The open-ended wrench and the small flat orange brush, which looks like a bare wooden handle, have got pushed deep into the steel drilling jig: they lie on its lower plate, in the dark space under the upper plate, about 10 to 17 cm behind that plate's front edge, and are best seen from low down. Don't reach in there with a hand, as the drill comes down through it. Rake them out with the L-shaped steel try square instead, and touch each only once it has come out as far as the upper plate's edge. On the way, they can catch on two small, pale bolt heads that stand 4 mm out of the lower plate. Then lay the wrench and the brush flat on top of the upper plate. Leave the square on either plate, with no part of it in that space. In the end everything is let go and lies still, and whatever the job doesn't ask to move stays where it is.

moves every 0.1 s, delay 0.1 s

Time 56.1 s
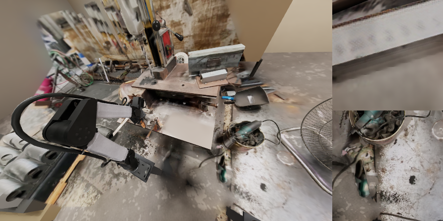C550 R605567266527587541588495454092 L415637353453578542572506569037

L509433510505509500490
L516411521511514500490
L521399526514518500490
L532403524513524500490
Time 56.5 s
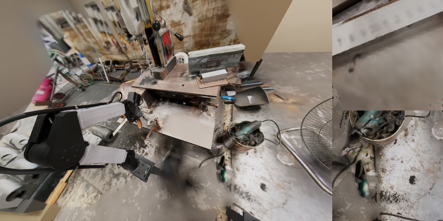C550 R605567266527587541588495454092 L416627348458583537577511563037

L542410521511529500490
L551418519510534500490
L556422517510536499490
L560426517511537499490
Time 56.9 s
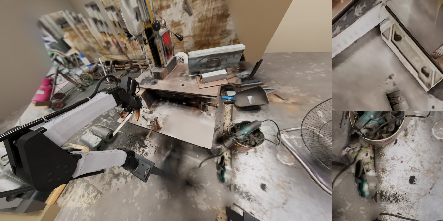C550 R605567266527587541588495454092 L430602351475583550593507535037

L562429516511538498490
L567442519510538498490
L571455522508538499490
L575467523507538499490
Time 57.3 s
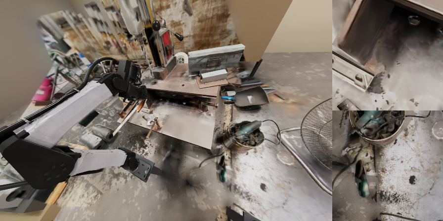C550 R605567266527587541588495454092 L448588355500582558600503497037

L576469525508538499490
L573469532509535497490
L570469539510531497490
L563474550510525497490
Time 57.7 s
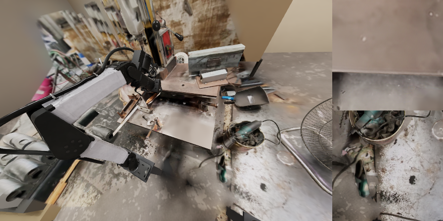C550 R605567266527587541588495454092 L467587362519583553593502464037

L558477558510520497490
L551482562510516497490
L545485561509513497490
L533492548508509497490
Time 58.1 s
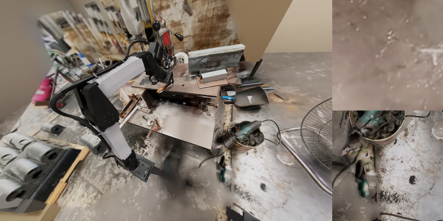C550 R605567266527587541588495454092 L485589380532582548583500445037

L524497539509505497490
L512496526509502498490
L507500519507500499490
L502500513505499500490
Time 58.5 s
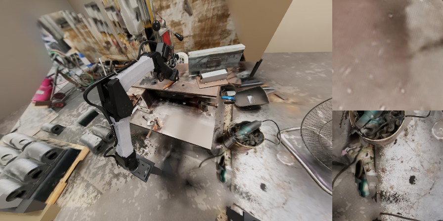C550 R605567266527587541588495454092 L494593392537580547579500438037

L500501510504499500490
L499501508503499501490
L498501506
L498501506
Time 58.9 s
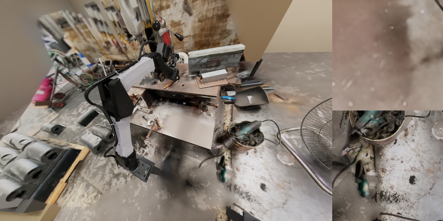C550 R605567266527587541588495454092 L495593393538578549578500438037

L498501506
L498501506
L498501506
L498501505
L498501504
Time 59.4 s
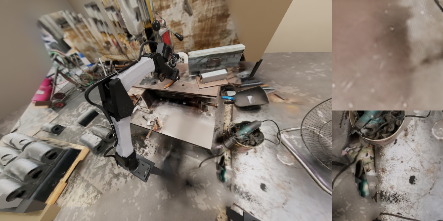C550 R605567266527587541588495454092 L495593393538578549578501438037

L498501503
L498501503
L498501502
L499500501
L499499501
L499499501500499500523
L499499501500499500523
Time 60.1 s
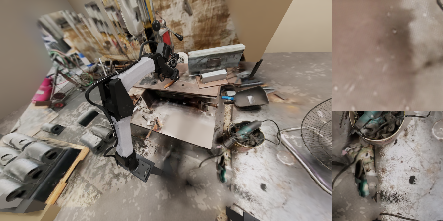C550 R605567266527587541588495454092 L495593394538578550578502438038

L498496500500499500519
L497492498
L490481492500494500500
L484470486499489500500
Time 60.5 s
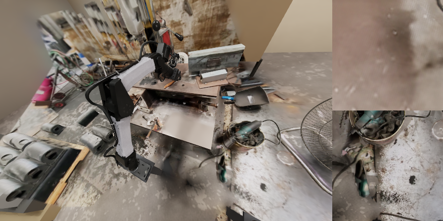C550 R605567266527587541588495454092 L495593394538578550578502438058

L468467472499478499507
L457463459500468497507
L449465446502461496509
L447466441504457494506
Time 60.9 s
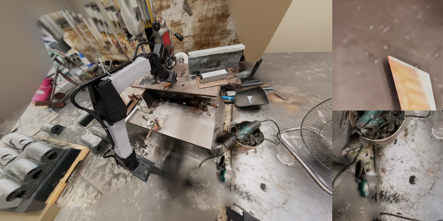C550 R605567266527587541588495454092 L485593386523582552589503455066

L448467438505456493509
L448469439506455493507
L449476443506456492508
L450483447506456492505
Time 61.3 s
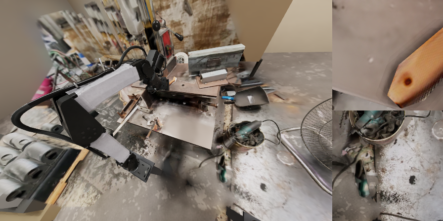C550 R605567266527587541588495454092 L472590367502584555599505489076

L451497457506457492500
L454508466506457492500
L455518471505458494500
L455523474505459494500
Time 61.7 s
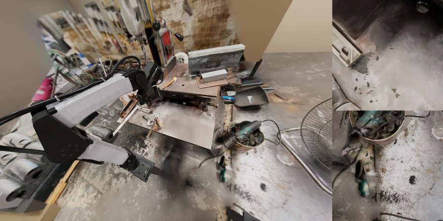C550 R605567266527587541588495454092 L456596351477585548594506534080

L460526477506464495500
L463527480506467496500
L476527486506477496500
L485528492506484497500
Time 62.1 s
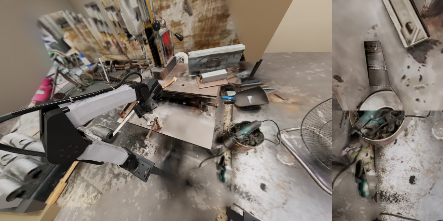C550 R605567266527587541588495454092 L444610343461585535577509564080

L492518495505490498500
L494509497504494499500
L498499500505496498500
L499494501505497498500
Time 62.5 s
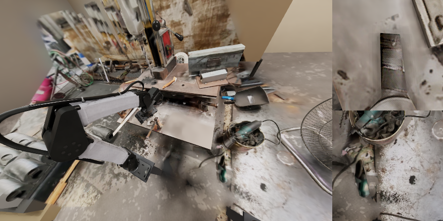C550 R605567266527587541588495454092 L441619341459585532571508570080

L499492501504498498500
L499492502504498499500
L499492502504498499500
L500492501504498499500
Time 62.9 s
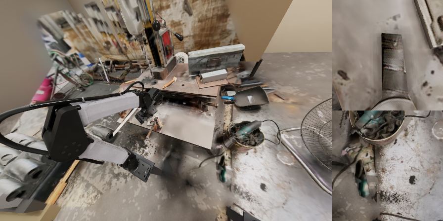C550 R605567266527587541588495454092 L441619341459585531570508571080

L500492501504499499500
L500492501503499498500
L501493501503500498500
L501495501
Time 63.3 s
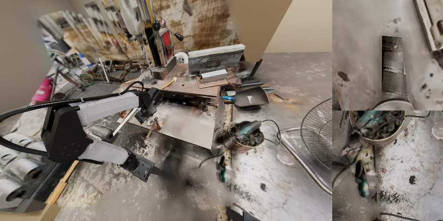C550 R605567266527587541588495454092 L441618342459585533569506572080

L501497500
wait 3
L498504502499501501500
L496509504499503501500
L489521509498502501505
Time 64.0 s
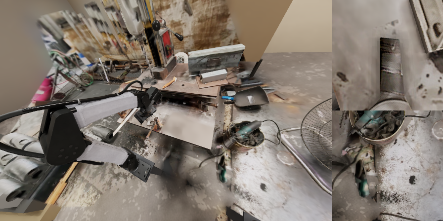C550 R605567266527587541588495454092 L441617342460585535569503572081

L482530510497502502505
L483527505495502503500
L487529501494503503500
L491529502495502502500
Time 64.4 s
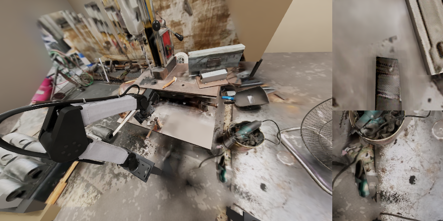C550 R605567266527587541588495454092 L437622346460584537568500573085

L492528501495501502500
L495527498494501502500
L498524497495501501500
L499522497495501501500
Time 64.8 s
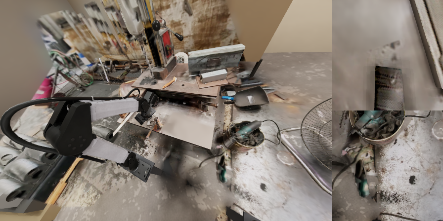C550 R605567266527587541588495454092 L435629348459583537568501573085

L498518496495501501500
L499517497495501500500
L499517497496501500500
L499519497496501500500
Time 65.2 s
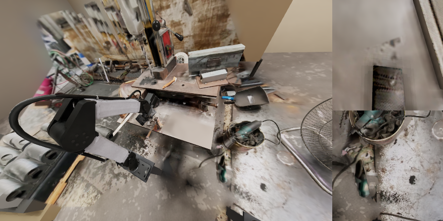C550 R605567266527587541588495454092 L435632348459584537568501573085

L499517495495501501500
L499516495495501501500
L499514496495501501500
L499513496496501501500
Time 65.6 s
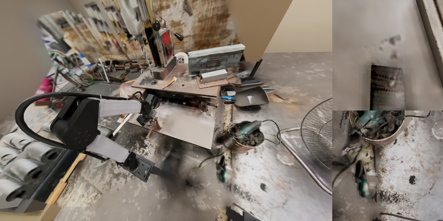C550 R605567266527587541588495454092 L435634348459584536568501573085

L499511496496501500500
L499510496496501500500
L499510496496501500500
L499510496496501500500
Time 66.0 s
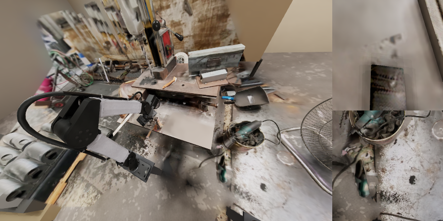C550 R605567266527587541588495454092 L435635348459584536568502573085

L499509497496501500500
L500505498
L500503499
L500503499
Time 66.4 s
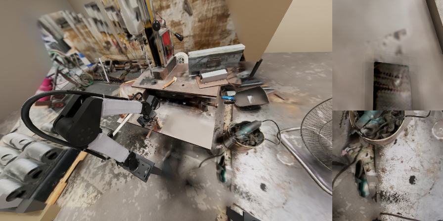C550 R605567266527587541588495454092 L435636347459584534568503573085

L500503499499501500460
L500503499499501500460
L500503498498500500460
L501503498499500500460
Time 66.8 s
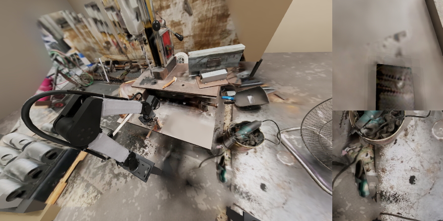C550 R605567266527587541588495454092 L435636348459584535569504573049

L502502499499500499460
L501502498499500499460
L502502499
L501503499
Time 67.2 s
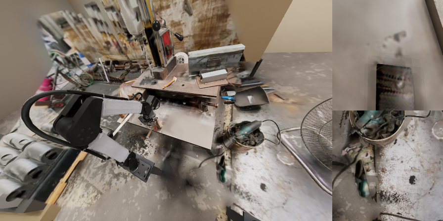C550 R605567266527587541588495454092 L435636348459584535569504573049

L501502499
L502502499
L502502499
L501502499
L501502499
L501502499
L501500499
L501498499499501500490
L499487500
L497476501498502500490
L498455505499504499490
L500435512504505498490
L507414522509508497490
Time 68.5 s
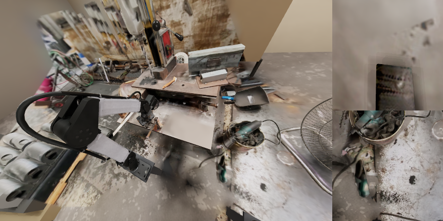C550 R605567266527587541588495454092 L432633343458587524570514570049

L511403527513511497490
L519407523512519498490
L526413518511525499490
L535420514509532499490
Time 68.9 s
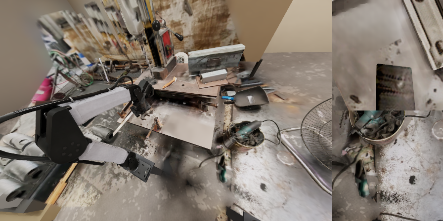C550 R605567266527587541588495454092 L434613346462588529576511564049

L543422511509536498490
L549428510510537498490
L552433509510538497490
L560445510510538497490
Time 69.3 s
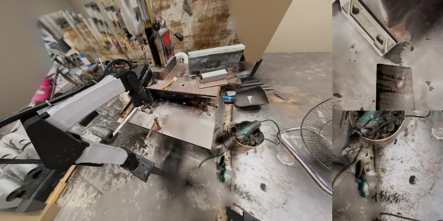C550 R605567266527587541588495454092 L448594348478588542595509530049

L565457511509538497490
L572468513507538498490
L575473513506538498490
L575472518507536496490
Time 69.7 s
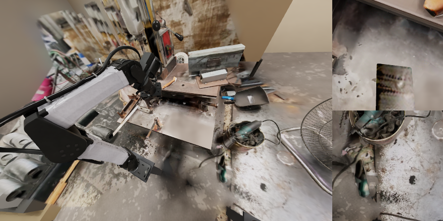C550 R605567266527587541588495454092 L467587351498588548599506492049

L574471521507534495490
L570473532507530495490
L568477540507527495490
L563481545507523495490
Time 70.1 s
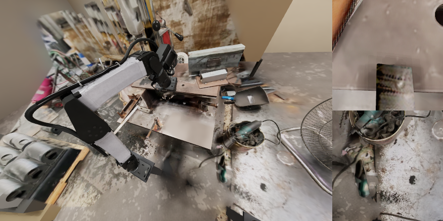C550 R605567266527587541588495454092 L489588360515588544592504460049

L559483546506520495490
L544488538505514496490
L532493532506509495490
L516493521506504496490
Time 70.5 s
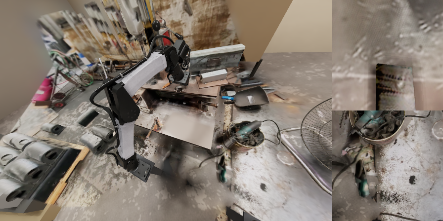C550 R605567266527587541588495454092 L506593374523589540583503444050

L509497514505502496490
L505498509503501497490
L502499505
L501499503
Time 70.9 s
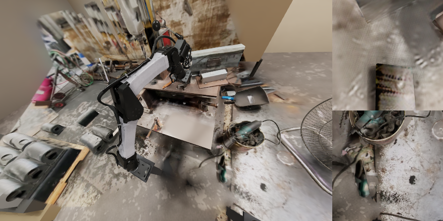C550 R605567266527587541588495454092 L509593378527586543582503442049

L501499503
L500499503
L500499503
L500499502
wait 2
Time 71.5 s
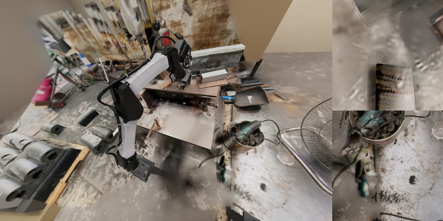C550 R605567266527587541588495454092 L509593379528586543581503442049

hold
L499499501
L500498501
L500498500501499500525
L500498501501499500525
L499498500500499500521
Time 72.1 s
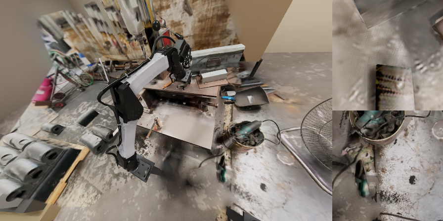C550 R605567266527587541588495454092 L509593379528586543581502442062

L498499499
L499498498
L500498498
L500495498
L500491497
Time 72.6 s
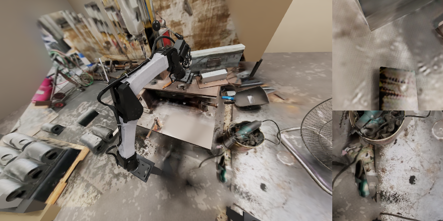C550 R605567266527587541588495454092 L509593379528586543582502442073

L498476493
L496461491
L489449486504501497507
L483445481505501496507
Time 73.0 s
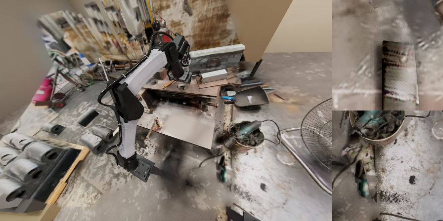C550 R605567266527587541588495454092 L506588376525588540582503442075

L473445473504501497510
L466434469506501495507
L463435469507500495508
L464443470506500496505
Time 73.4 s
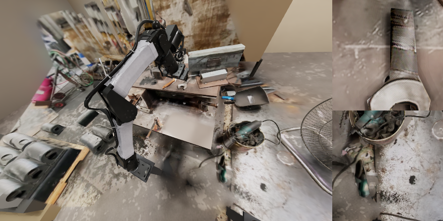C550 R605567266527587541588495454092 L499579369524589539582503442086

L475462479504501497500
L485477486502501498500
L492487492
L496489494
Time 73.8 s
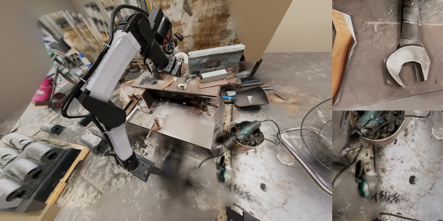C550 R605567266527587541588495454092 L490566363526587543582503444090

L497488495503501498500
L498488495503501498500
L497488495503501498500
L497486496503501498500
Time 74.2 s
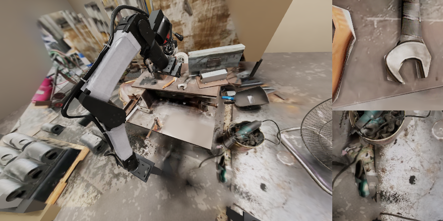C550 R605567266527587541588495454092 L490567362525587542582503443090

L498487496503501498500
L499490497502501498500
L500493498
L500496499
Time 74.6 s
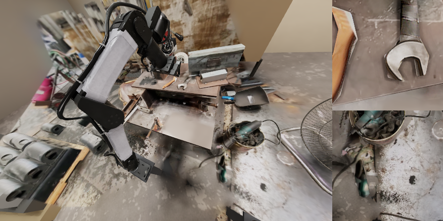C550 R605567266527587541588495454092 L489564361526586543582503443090

hold
hold
hold
hold
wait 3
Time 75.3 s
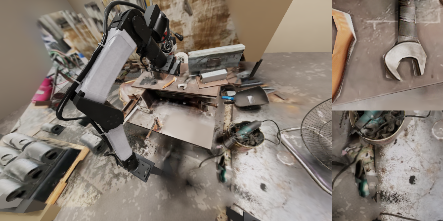C550 R605567266527587541588495454092 L489563361528586543582503442090

hold
hold
hold
hold
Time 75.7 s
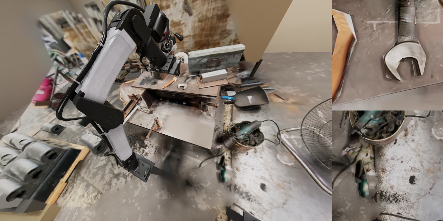C550 R605567266527587541588495454092 L489563361528586543582503442090

hold
